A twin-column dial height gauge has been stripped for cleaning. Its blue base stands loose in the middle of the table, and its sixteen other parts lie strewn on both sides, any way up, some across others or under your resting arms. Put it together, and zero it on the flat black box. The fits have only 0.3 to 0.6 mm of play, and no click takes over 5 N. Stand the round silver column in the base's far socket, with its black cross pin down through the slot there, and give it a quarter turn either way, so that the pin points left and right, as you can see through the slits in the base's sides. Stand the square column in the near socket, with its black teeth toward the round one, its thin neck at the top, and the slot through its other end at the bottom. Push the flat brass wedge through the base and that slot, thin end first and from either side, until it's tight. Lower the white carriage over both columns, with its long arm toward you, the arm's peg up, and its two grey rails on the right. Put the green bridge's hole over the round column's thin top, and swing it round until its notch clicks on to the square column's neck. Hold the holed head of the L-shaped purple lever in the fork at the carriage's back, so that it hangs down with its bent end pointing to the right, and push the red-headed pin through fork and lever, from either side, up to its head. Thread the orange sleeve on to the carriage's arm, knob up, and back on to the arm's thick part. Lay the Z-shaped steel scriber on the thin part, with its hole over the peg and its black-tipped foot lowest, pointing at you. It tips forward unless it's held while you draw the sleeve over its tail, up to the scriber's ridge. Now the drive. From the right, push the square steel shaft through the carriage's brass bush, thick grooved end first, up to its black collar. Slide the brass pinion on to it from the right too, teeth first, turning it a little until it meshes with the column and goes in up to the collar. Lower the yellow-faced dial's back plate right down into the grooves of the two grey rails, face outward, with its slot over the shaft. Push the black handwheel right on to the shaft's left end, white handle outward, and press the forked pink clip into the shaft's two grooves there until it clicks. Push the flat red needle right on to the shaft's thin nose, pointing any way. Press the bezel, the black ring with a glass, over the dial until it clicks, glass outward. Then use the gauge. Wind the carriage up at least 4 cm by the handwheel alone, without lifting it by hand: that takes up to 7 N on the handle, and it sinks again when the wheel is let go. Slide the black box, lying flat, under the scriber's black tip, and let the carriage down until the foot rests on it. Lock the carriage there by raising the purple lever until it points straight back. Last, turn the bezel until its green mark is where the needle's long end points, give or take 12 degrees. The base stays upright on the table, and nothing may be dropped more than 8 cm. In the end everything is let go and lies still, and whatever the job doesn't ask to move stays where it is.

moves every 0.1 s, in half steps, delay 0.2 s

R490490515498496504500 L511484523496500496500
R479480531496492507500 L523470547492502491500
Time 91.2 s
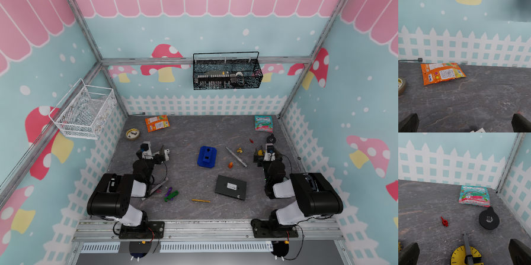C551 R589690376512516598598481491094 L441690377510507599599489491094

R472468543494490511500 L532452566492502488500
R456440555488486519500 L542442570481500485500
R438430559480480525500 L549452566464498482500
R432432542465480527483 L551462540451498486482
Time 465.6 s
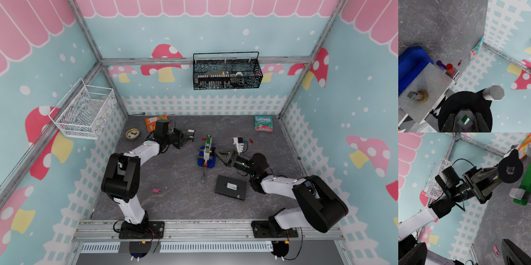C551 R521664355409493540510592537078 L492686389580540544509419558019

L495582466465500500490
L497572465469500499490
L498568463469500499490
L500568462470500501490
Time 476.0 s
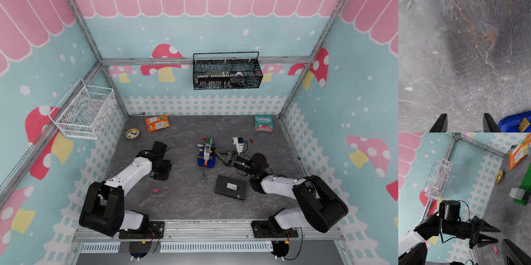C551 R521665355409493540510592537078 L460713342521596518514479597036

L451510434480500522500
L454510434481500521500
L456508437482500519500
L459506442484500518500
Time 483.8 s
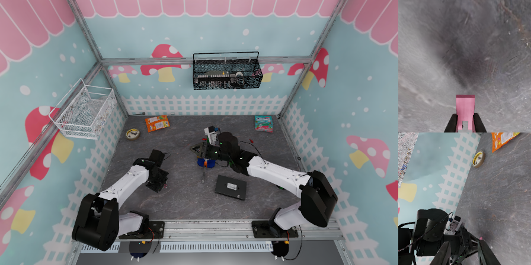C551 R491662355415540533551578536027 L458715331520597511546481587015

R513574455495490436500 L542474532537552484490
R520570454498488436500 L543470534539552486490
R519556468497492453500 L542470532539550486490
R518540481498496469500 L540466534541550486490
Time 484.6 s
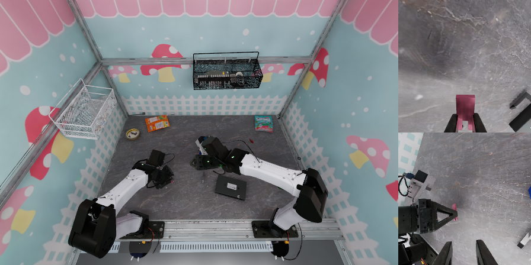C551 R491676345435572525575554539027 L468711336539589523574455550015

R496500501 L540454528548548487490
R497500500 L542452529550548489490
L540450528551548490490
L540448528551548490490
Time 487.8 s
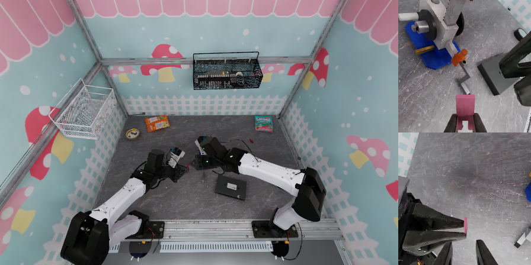C551 R491676346437573526576552539027 L488692342577554534560456433015

L501496501
hold
hold
hold
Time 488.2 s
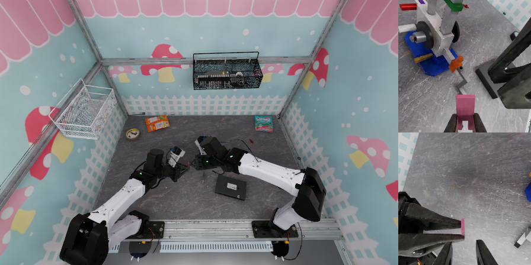C551 R491676346437573526576552539027 L489690342579551534558458430015

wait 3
R491508503
R484514507501502499500
R480516508
R483514508
R487508510
R487506512
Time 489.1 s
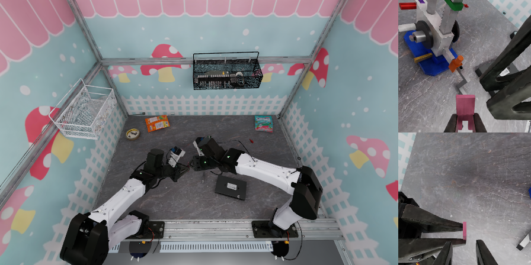C551 R488679346438574525577551540027 L489690342579552534558458431015

R487508512
R487510512
R493506510
R495502510
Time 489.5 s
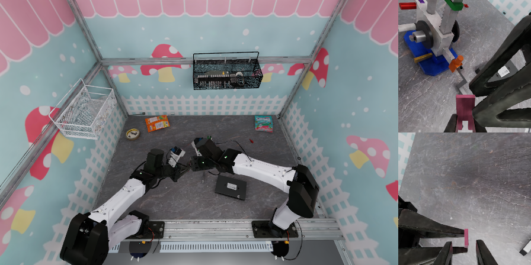C551 R487680346438574525577551540027 L489690342579552534558458431015

R498498507
R498498507
R500500506
R500500506
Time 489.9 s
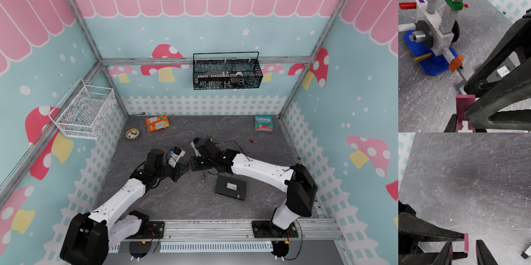C551 R486681347438574526576551540027 L489690342579552534558457431015

R500500506
hold
hold
hold
R500498500500500500473
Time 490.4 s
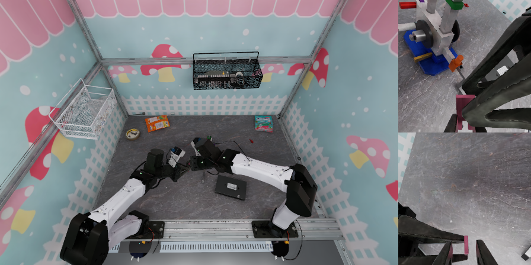C551 R486681348438574527577551539027 L489690342578552534558457431015

R500500500500500500473
R500500500500500500489
hold
hold
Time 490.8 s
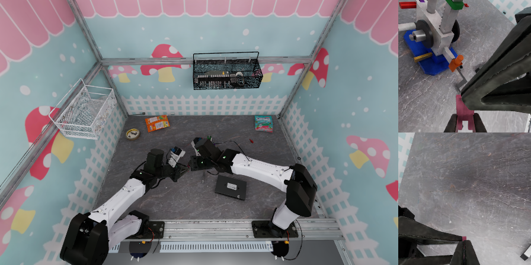C551 R486681348438574527577551538003 L489690342578552534558457431015

hold
L500500500500500500514
L500500500500500500514
L478484491500498500511
L454468480
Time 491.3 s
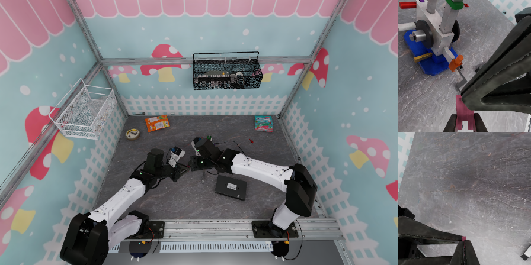C551 R486681348438574527577551538003 L489690342578552534558457431027

L455464479
R502496520506510495497 L462454503501508501500
R505492540510522490497 L471460525493516504500
R506490547512526489497 L472464535491516503500
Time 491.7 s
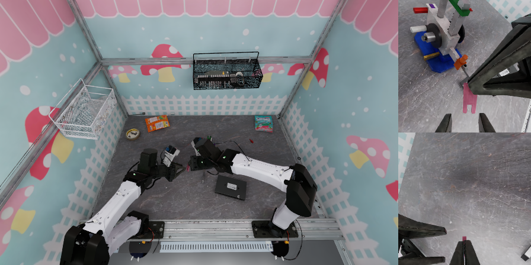C551 R486681348438573528577551538003 L483685341578551537560458432028

R516496549510532485497 L482494542490518501500
R524502546509534483497 L492520541489520500500
R527504549510536482497 L496524556492520500500
R527508535506528483497 L499518542496516498500
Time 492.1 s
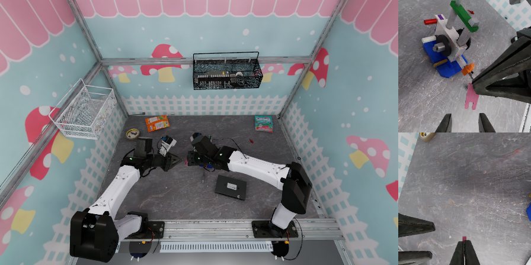C551 R484677356444572540582546533003 L479682351579554530557454432028

R527508535506530483497 L497520541500514497500
R530506538508532482497 L497528544500514494500
R530504543510534482497 L495540562497514494500
R530508532507528485497 L496534545499510496500
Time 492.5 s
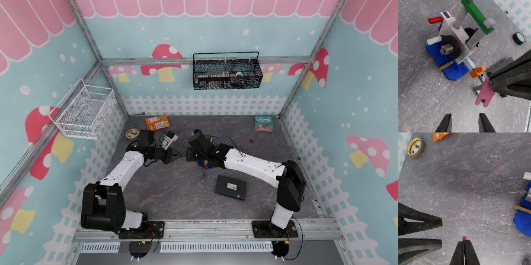C551 R486676362453573550588540525003 L478686360580555523553452430028

R533510532508528482497 L498536538503510494500
R536510535509530480497 L499538540504510493500
R534506542510534479497 L498552557503510492500
R533508529508528482497 L497542544502508493500
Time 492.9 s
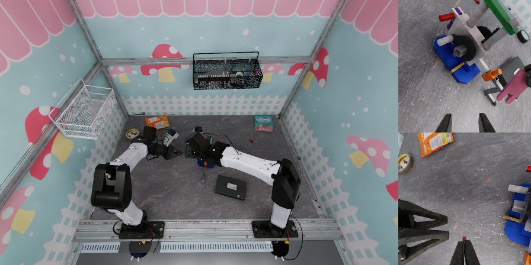C551 R487676368463572559592534517003 L478694367582555518550449430028

R537512531509528480497 L508546531504506493500
R543516534509530478497 L519546526507508493500
R543516542512534475497 L526564530504508493500
R539514532508528479497 L519554520500506494500
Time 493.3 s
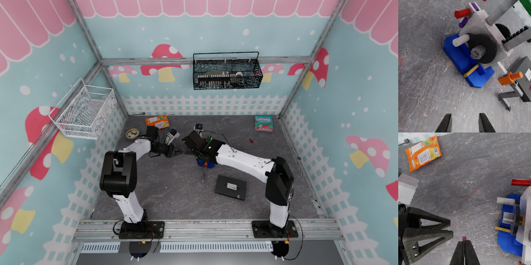C551 R489675374474570566596528508003 L478702374583554516548447430028

R546522537509530472497 L515526510503504494500
R553526544512534466497 L510496507506502495500
R547524538512530469497 L508490503506502495500
R550534533508526468497 L507492499
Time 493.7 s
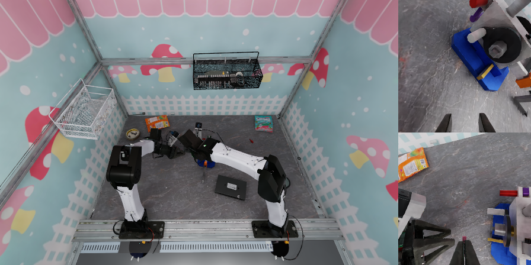C551 R490677379487568572598520499003 L480710377583553515547447429028

R552534525505524468497 L507494496
R549528525507522469497 L507496493
R546528522505520473497 L504498493
R545528513503516477497 L503500494
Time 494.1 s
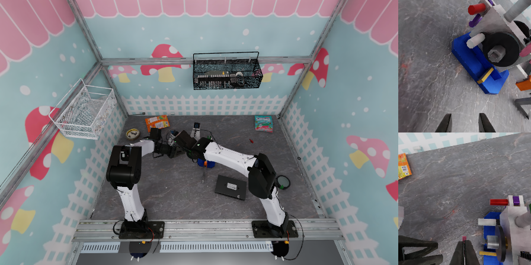C551 R492682384500566575599509492003 L480709377584552515545447428028

R541524508503514483497 L500502494
R538520505502512487497 L499502496
R537526501502510487497 L499502496
R535532500500510489497 L499502496
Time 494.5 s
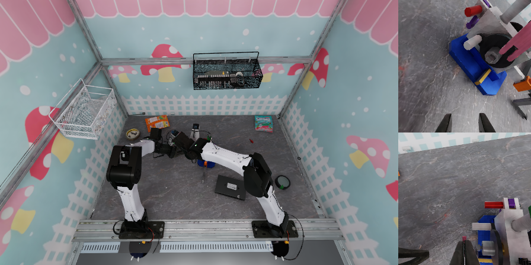C551 R493684385506565576599504490003 L481709377585551515545447428028

R534534498500510489497
R531522501502510490497
R530516502503508492497
R530514502503508492497
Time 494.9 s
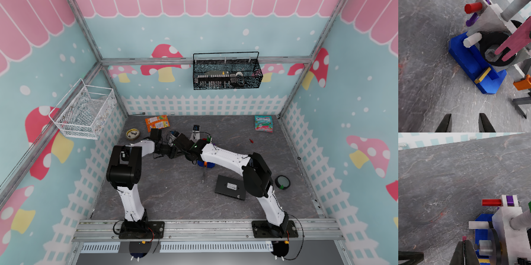C551 R494687384507565576599502489003 L481710376585551514545446428028

R530514502500508492497
R528508501502508493497
R528506501502508493497
R525506501502508493497
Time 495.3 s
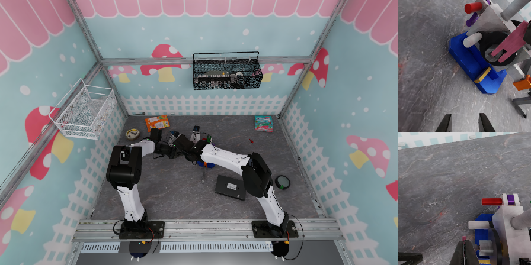C551 R494688384507565576599502489003 L481710376585551514545446428028

R521500502500506494497
R516496502
R510498499
R504498499
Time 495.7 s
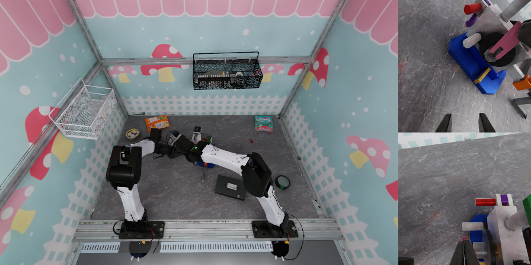C551 R497689385511564576599499486003 L481709377585551514545447428028

R500496497
R499496499
R497496500
R496494498
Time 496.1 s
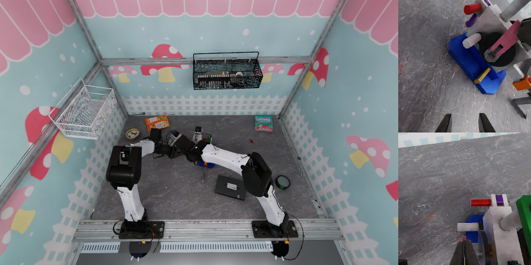C551 R498690385513564575599498485003 L481709377585551514545447428028

R494494500
R496494501
R496494501
R496494501
R494494500
R496496501
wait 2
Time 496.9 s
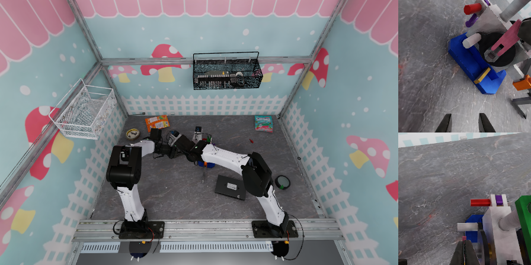C551 R498689385513564576599498485003 L481709377585551514545447428028

hold
R503504500499502501497
R508508503496502501497
R507508502
R508512500
R507516499
